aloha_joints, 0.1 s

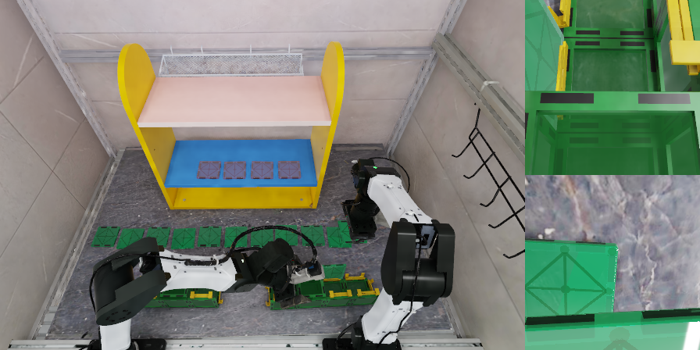R joints -3 100 76 -68 0 85, 306 -319 110, -1 1 -100, -100 -4 1, 70. L joints -66 112 62 4 16 15, 156 -164 79, 3 -74 -67, -100 -4 0, 81. Camera -123 -52 888, 64 0 -77, -1 -100 -1
[-1.151, 1.958, 1.089, 0.077, 0.277, 0.255, 0.87, -0.053, 1.740, 1.324, -1.182, 0.001, 1.482, 0.76]

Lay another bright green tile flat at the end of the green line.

[-1.151, 1.958, 1.089, 0.077, 0.277, 0.255, 0.73, -0.205, 1.917, 1.415, -1.068, 0.020, 1.324, 0.64]
